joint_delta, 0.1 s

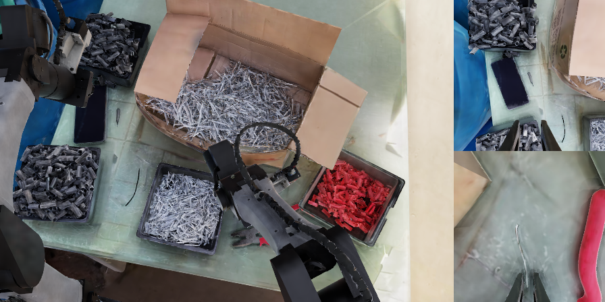R joints 40 113 68 -38 16 88, 310 -25 15, 27 -13 -95, -73 -67 -12, 13. L joints 19 97 89 -57 9 19, 394 337 203, 45 -2 -89, -3 -100 0, 24. Camera 51 -32 896, 37 9 -92, 24 -97 0

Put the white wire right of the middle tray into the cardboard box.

R499503498499498504493 L500500500500500500501
